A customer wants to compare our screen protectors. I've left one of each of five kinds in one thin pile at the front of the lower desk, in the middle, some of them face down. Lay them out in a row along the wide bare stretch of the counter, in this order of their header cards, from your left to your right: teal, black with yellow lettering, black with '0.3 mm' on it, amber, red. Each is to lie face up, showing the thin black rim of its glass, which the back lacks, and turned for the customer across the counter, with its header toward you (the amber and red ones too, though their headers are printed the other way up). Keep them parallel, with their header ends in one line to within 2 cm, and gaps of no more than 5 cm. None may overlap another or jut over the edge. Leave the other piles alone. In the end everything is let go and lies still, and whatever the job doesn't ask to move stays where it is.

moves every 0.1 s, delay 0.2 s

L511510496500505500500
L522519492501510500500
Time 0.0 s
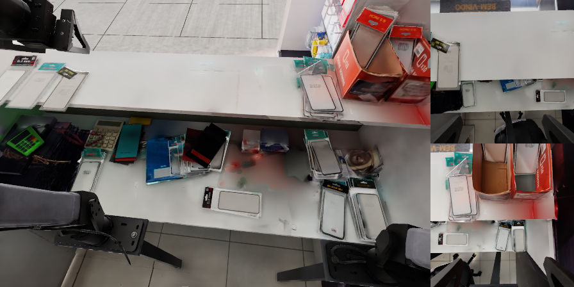C557 R598559327508588548599499486092 L423559352508587549599499485092

L531526489502514501500
L525512492505511501500
L523508495508511501500
L523512497508512500500
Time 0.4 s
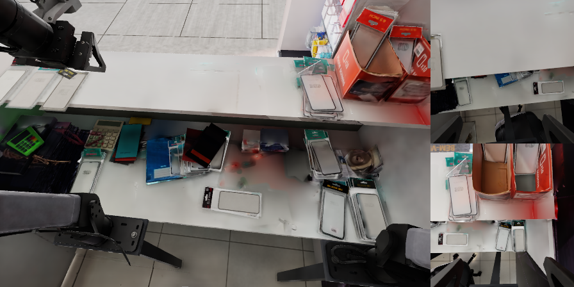C557 R598559327508588548599499486092 L429568348513590543597498476092

L528522493507514500500
L521514496507511500500
L521513498508512500500
L522515499509512500500
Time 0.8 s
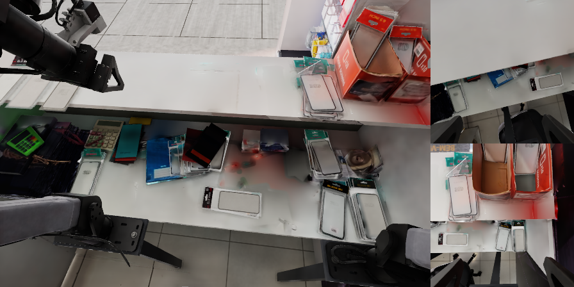C557 R598559327508588548599499486092 L437576344518589541593498464092

L527523495508515500500
L521515497507512500500
L520514499508511499500
L522516500508512499500
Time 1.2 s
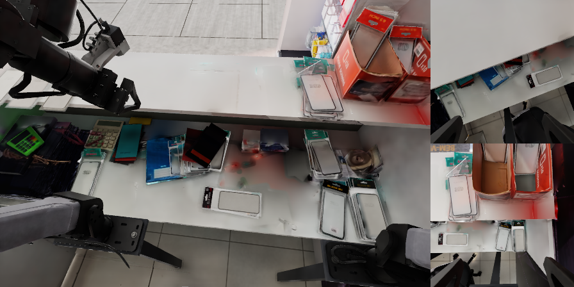C557 R598559327508588548599499486092 L444585340523589539588499452092

L526524495508514499500
L520516498507511499500
L520515500508511499500
L523516500509512498500
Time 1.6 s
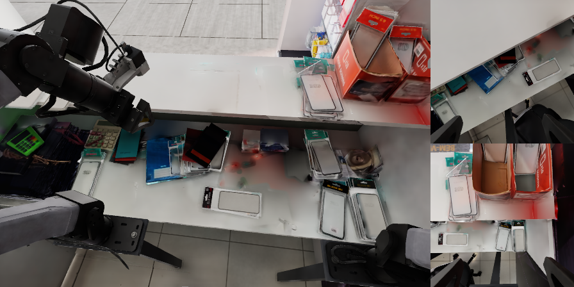C557 R598559327508588548599499486092 L451595336528589536580499440092

L527524496508514498500
L521516498507511498500
L521514501508511498500
L524516501509512497500
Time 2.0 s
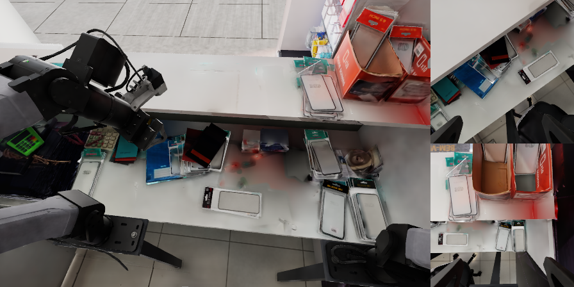C557 R598559327508588548599499486092 L457603333531589533573500432092

L528526497508514498500
L522519499506511498500
L524517502507510498500
L528519503507511498500
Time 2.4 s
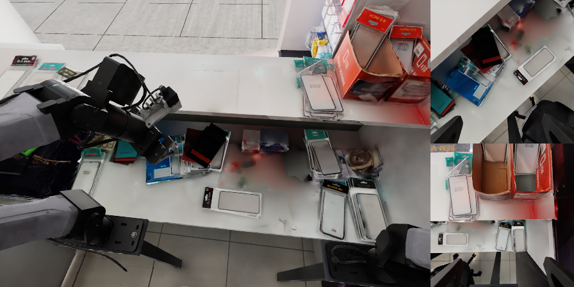C557 R598559327508588548599499486092 L463612330535588531564501423092

L532528499506514498500
L524521501505510498500
L526518502506511497500
L530518501507512496500
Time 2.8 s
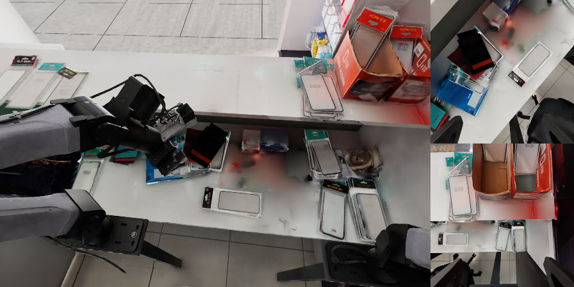C557 R598559327508588548599499486092 L469621328538588527554503416092

L534526496506515497500
L526520498505512497500
L528517499505512495500
L532517500506514494500
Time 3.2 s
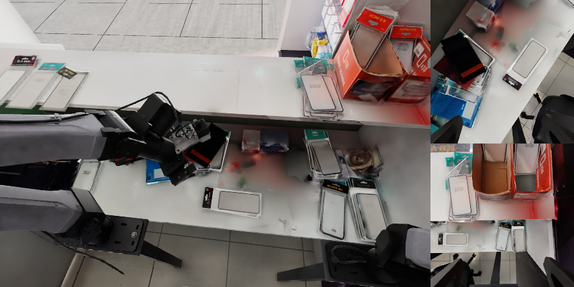C557 R598559327508588548599499486092 L476630325540589523544504410092

L537524494504517495500
L529518494503514495500
L532516496502515493500
L536517497502517491500
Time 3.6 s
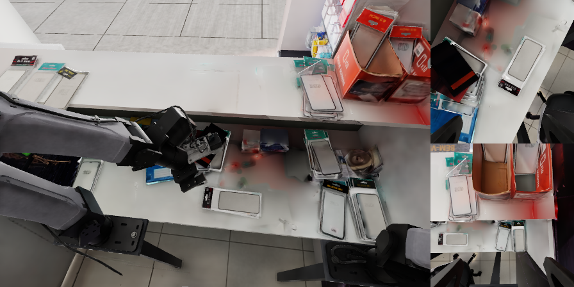C557 R598559327508588548599499486092 L484640323542589519531506405092

L540525494500520492500
L536514496501516492500
L541509502502516489500
L544511505502516487500
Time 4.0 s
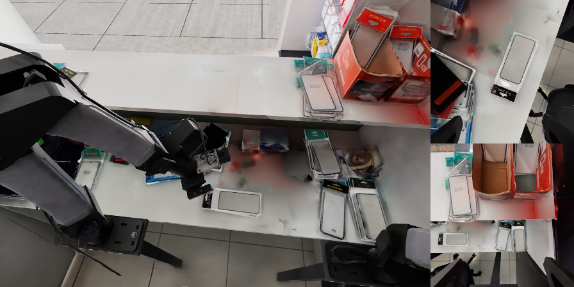C557 R598559327508588548599499486092 L488651320543590511518503402092

L545522503500518488500
L536516500500515490500
L534516500500515489500
L533519499500515489500
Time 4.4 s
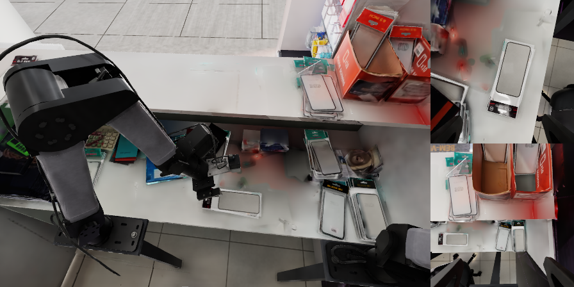C557 R598559327508588548599499486092 L496658321547588506509502400092

L533530498499516489500
L526522496499513491500
L523522496500512491500
L521520497500511490500
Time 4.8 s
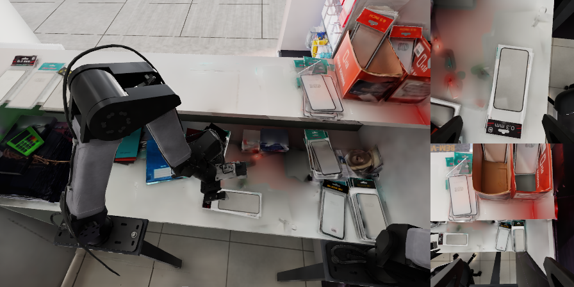C557 R598559327508588548599499486092 L501668321551586499498500400092

L520525496500510491500
L516523494499509492500
L515514495500508492500
L515510496500507492500
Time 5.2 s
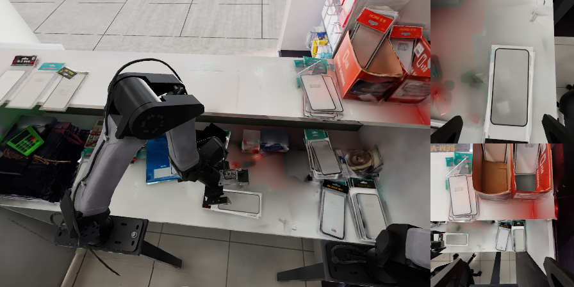C557 R598559327508588548599499486092 L504678321553585495491500400092

L513508496500506493500
L510509495499505494500
L508508494499505495500
L508507494498504495500
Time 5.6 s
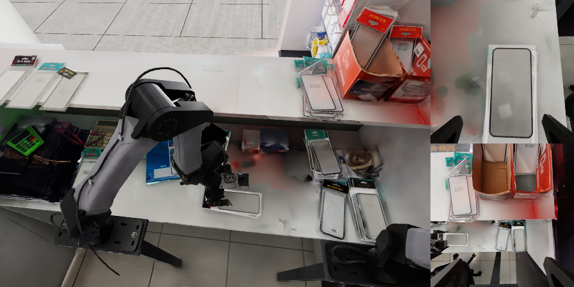C557 R598559327508588548599499486092 L506682321555583494488501401092

L508507495498504495500
L508507495498504495500
L507506494498504496500
L507503494498504496500
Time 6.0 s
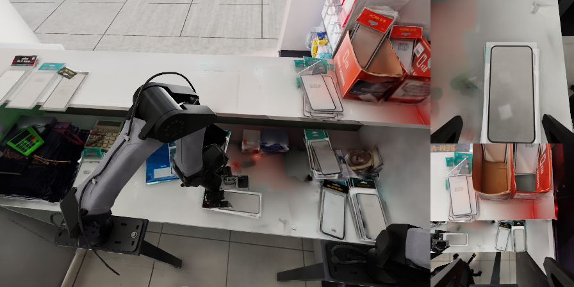C557 R598559327508588548599499486092 L506685321555583494487501401092

L507501495498504496500
L507500495498504496500
L506500494498504496500
L505500494498504496500
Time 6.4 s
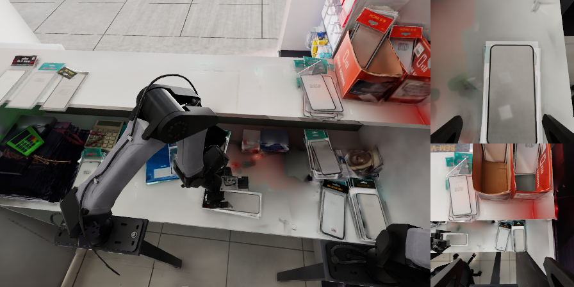C557 R598559327508588548599499486092 L506686321556583494487501401092

L505500493498504496500
L504500495498503497500
L504499497499502498500
L503499499
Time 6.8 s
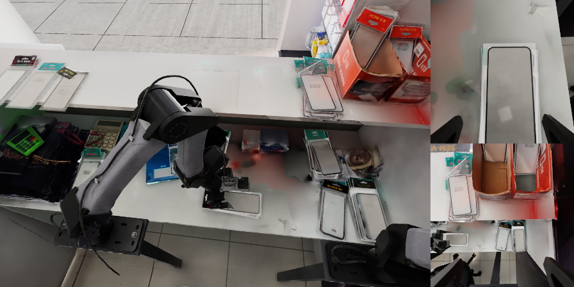C557 R598559327508588548599499486092 L507687320557582492485500401092

hold
hold
hold
hold
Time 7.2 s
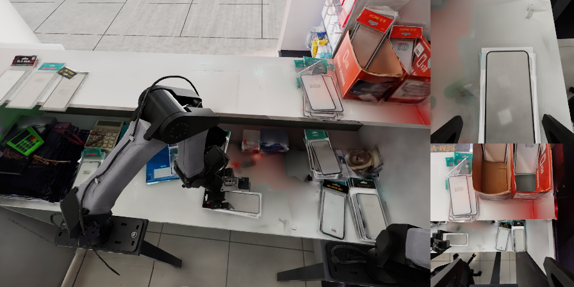C557 R598559327508588548599499486092 L508686319559581491484500401092

L498506497
L497511495
L497514494
L498512495500498500500
L501506499
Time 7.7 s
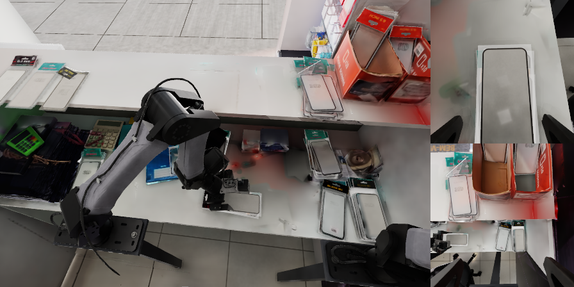C557 R598559327508588548599499486092 L507689318558581490483499401092

L503504502501497499500
L503505504501497499500
L502507505
L500509504
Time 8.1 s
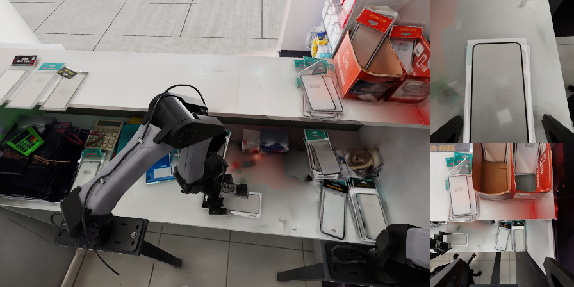C557 R598559327508588548599499486092 L506692316558581489482500402092

L499506503
L499503503
L500500504
L500500504
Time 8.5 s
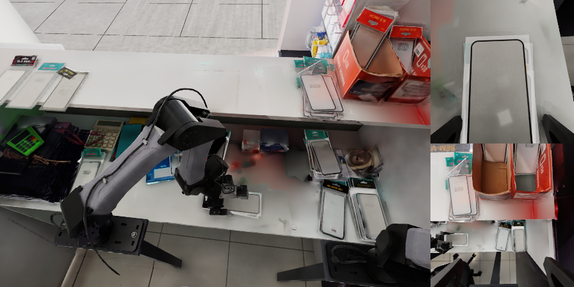C557 R598559327508588548599499486092 L507694316559580489482500402092

L500500503
L500500503
L499500503
L499500503
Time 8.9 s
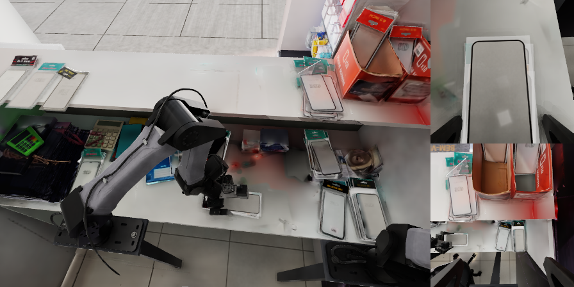C557 R598559327508588548599499486092 L507694316559580490483499401092

L499500503
L499500502
hold
hold
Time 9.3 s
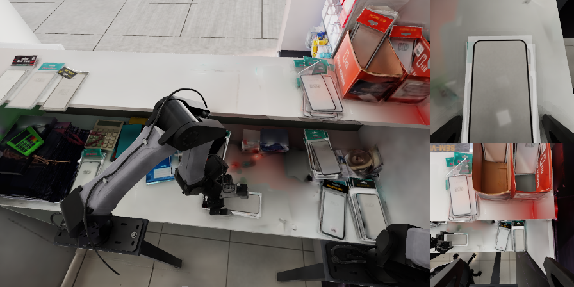C557 R598559327508588548599499486092 L507694317559580491485500401092

hold
hold
L500500500500500500495
L500500500500500500495
L500500500500500500490
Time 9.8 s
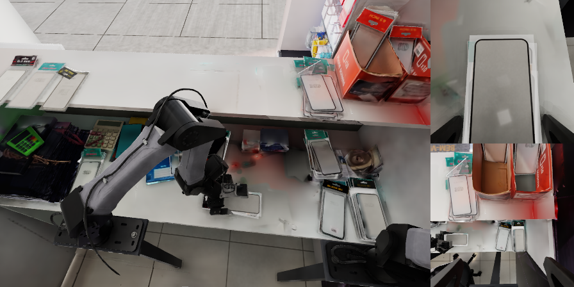C557 R598559327508588548599499486092 L507694317559581491485500401091

L500500500500500500490
L500500500500500500490
L500500500500500500490
L500500500500500500490
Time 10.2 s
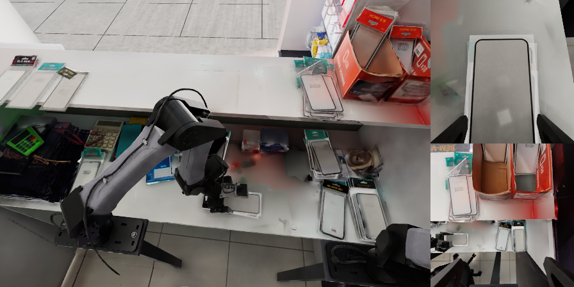C557 R598559327508588548599499486092 L507694317559581491485500401078

L500500500500500500490
L500500500500500500495
L500500500500500500495
L500494500500500500495
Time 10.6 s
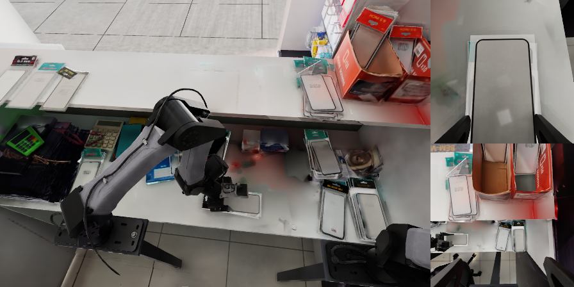C557 R598559327508588548599499486092 L507694317559581491485500401073

L500488500500500500505
L500474500
L502460501
L504464503
L505477503
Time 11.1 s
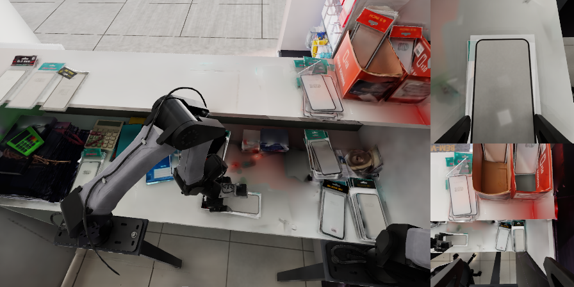C557 R598559327508588548599499486092 L506692317558581491485500401073

L500492499
L495498496497500503500
L496498496498501503500
L497497497498500502500
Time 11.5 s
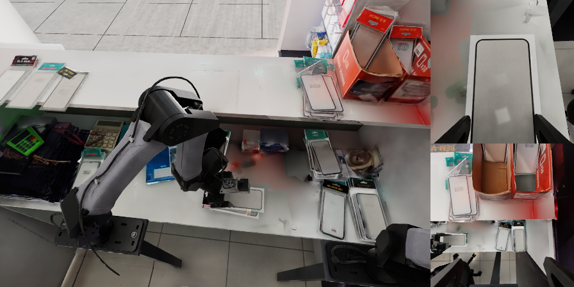C557 R598559327508588548599499486092 L508685318560579493485502401073

L498496498
L500495499
L502496500
L502498500
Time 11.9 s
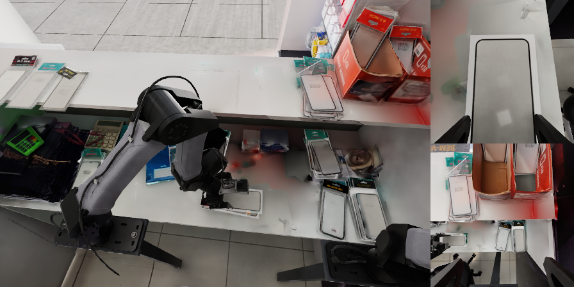C557 R598559327508588548599499486092 L506685317558581491485500401073

hold
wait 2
L502476499501495500500
L503453498502489500500
L505433498504484498500
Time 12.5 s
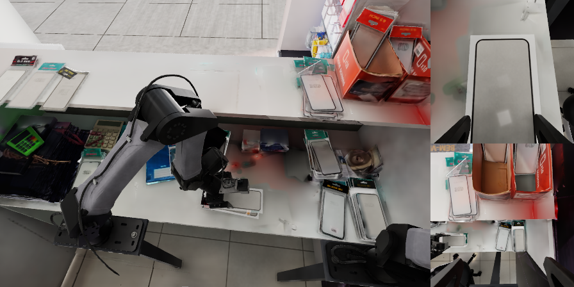C557 R598559327508588548599499486092 L506684317558581492486500401073

L505430500506480497500
L500435501506478497500
L493440500505477498500
L490441499505478497500
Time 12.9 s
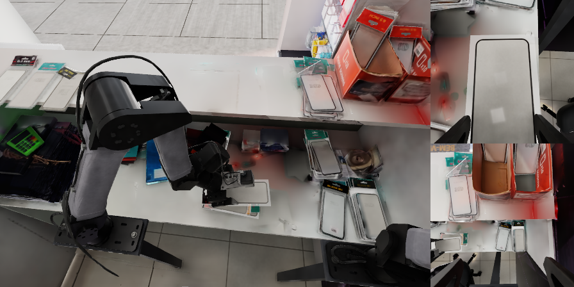C557 R598559327508588548599499486092 L509661315563578502497505400073

L489440500505478496500
L487441500506479495500
L485443500506480494500
L482444504505479495500
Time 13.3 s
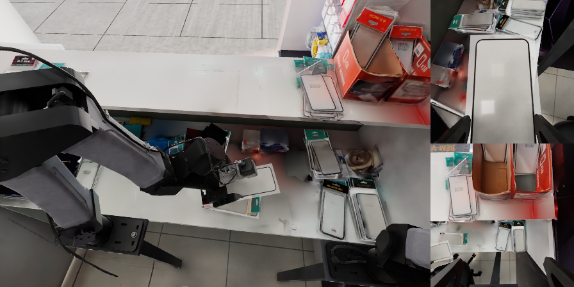C557 R598559327508588548599499486092 L509637311569570517514510402073

L480445509504478495500
L480447523502474497500
L483446534501472498500
L489447546499470499500
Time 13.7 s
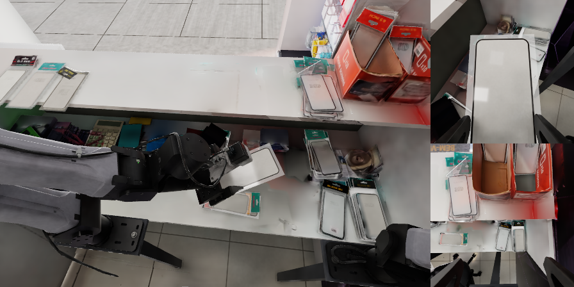C557 R598559327508588548599499486092 L505616310573561531531511406073

L490452552497469500500
L489465556496470502500
L490475553495473504500
L492487547495477506500
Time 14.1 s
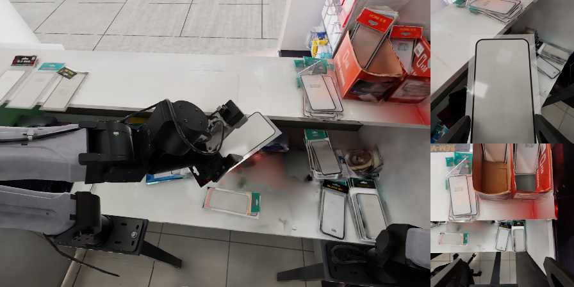C557 R598559327508588548599499486092 L503598320565559547554507416073

L493492546495479506500
L494492549496480505500
L494492550496480504500
L493494552496481503500
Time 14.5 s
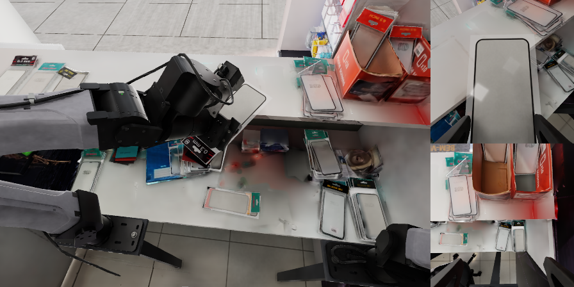C557 R598559327508588548599499486092 L501593334551565556571505429073

L492496552496481503500
L491499553496481503500
L495500538497486503500
L493503537497487502500
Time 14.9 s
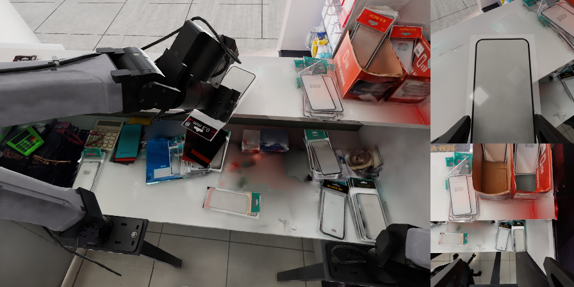C557 R598559327508588548599499486092 L499591348539570560582503443073

L490505541497486503500
L487506551497483503500
L491506541498486502500
L490510537497487502500
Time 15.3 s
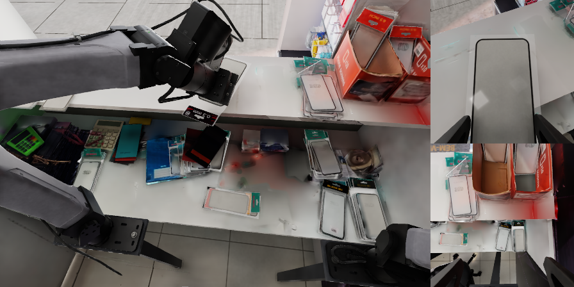C557 R598559327508588548599499486092 L497592359530574560589502454073

L487513539497487502500
L483515547497484502500
L486513539498487502500
L487518533498489502500
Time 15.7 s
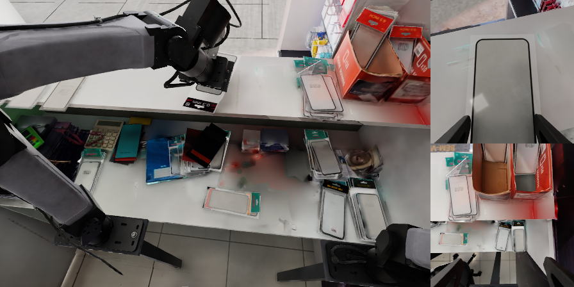C557 R598559327508588548599499486092 L493594369521577560594501466073

L488521531498490502500
L488523532498490502500
L488522532499490502500
L492516527500492501500
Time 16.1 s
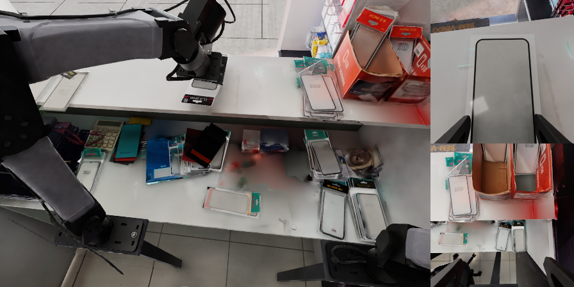C557 R598559327508588548599499486092 L489600377514580558597501476073

L496513522502494500500
L498512520502495500500
L498513519503496500500
L499515518503496500500
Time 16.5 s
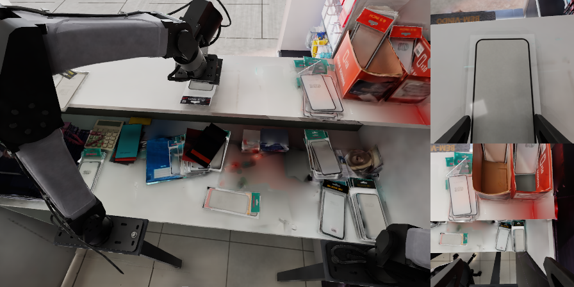C557 R598559327508588548599499486092 L486605381509582556598501482073

L499515518503497500500
L499518517503497500500
L497520517502497501500
L497521515502497501500
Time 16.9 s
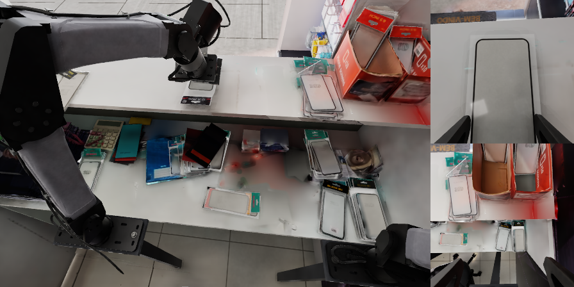C557 R598559327508588548599499486092 L486606382509582557599500483073

L498518515502497501500
L499515514502497501500
L499513514502497501500
L499512513502498501500
